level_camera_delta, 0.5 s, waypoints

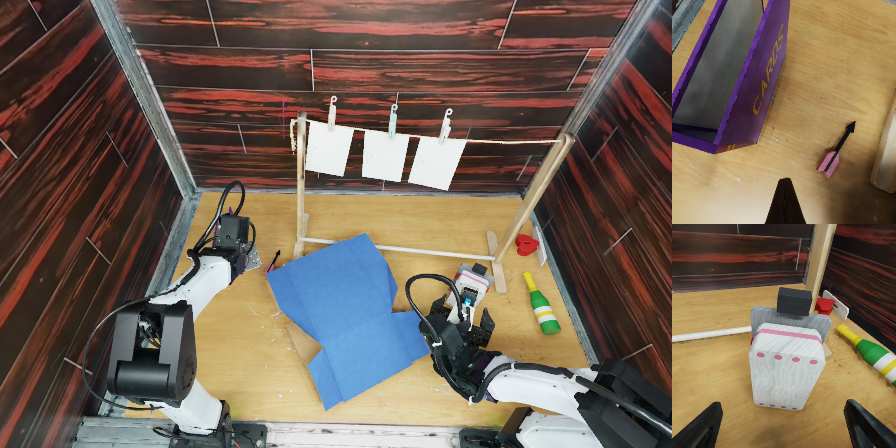R 305 780 375, 45 28 85, 89 -8 -44, 91. L -253 786 515, -17 80 58, 94 -5 34, 0. Camera 893, 0 78 63, 100 0 0

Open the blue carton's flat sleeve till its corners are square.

R497511472463468481501 L588525522457508468501
